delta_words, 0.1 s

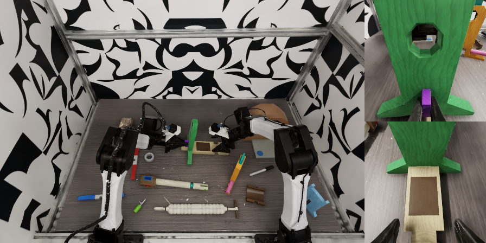R 148 830 541, -76 65 2, 2 0 100, 71. L 9 818 537, 98 20 -2, -2 1 -100, 9. Camera 882, 0 78 63, 100 0 0

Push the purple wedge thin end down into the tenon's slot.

R right 0 open 1 L right 2 up 6 away 1 ccw 1 tipleft 1 close 9
